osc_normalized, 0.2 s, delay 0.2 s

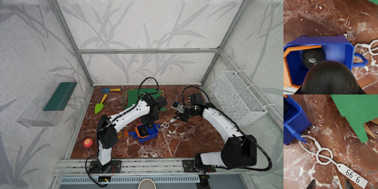R 288 -179 150, 25 57 -78, 91 -41 -1, 37. L 237 18 171, 13 2 -99, 35 -94 3, 59. Camera -133 63 882, 65 0 -76, -1 -100 -1

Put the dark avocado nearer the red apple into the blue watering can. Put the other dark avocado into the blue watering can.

[0.010, -0.021, -0.013, 0.037, -0.020, 0.061, 0.20, 0.001, 0.002, 0.001, 0.000, 0.001, -0.004, -0.16]
